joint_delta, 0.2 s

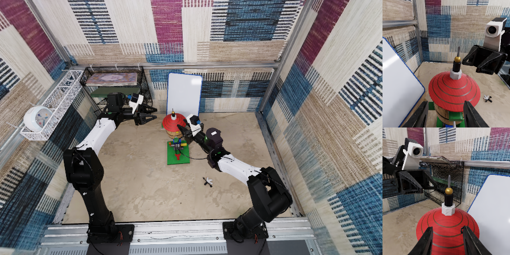R joints 30 89 52 42 -16 -2, 401 -28 294, 70 71 7, 71 -70 4, 35. L joints -4 115 104 -18 81 30, 462 108 307, 6 -100 -8, -100 -6 2, 45. Camera -107 -65 902, 62 -1 -78, -2 -100 -1

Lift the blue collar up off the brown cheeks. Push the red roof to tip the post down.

R463453413566399510499 L455467398795459297501
